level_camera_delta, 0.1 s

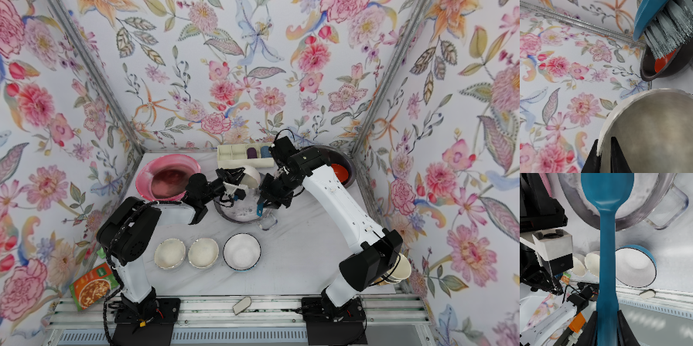R 8 602 379, -51 86 4, 80 49 -34, 19. L -66 652 551, 78 -6 62, 20 97 -16, 9. Camera 872, 0 77 64, 100 0 0

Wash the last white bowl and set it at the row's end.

R500500500500500500481 L496504504501498500491
